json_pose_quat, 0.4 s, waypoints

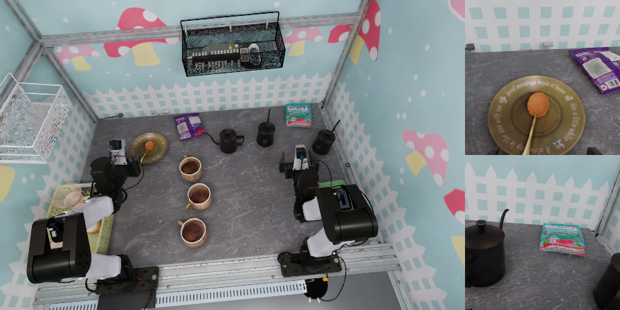R 363 -318 141, 99 -11 -10, -9 -99 14, 94. L 412 303 152, 93 -13 -34, -13 -99 3, 55. Camera -137 -48 933, 55 -3 -84, -8 -100 -2
{"right": {"position": [0.363, -0.318, 0.141], "rotation": [0.085, 0.742, 0.014, 0.665], "gripper": 0.094}, "left": {"position": [0.412, 0.303, 0.152], "rotation": [0.051, 0.816, -0.044, 0.574], "gripper": 0.055}}

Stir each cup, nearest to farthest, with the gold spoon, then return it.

{"left": {"position": [0.426, 0.313, 0.113], "rotation": [0.055, 0.903, -0.107, 0.412], "gripper": 0.036}}
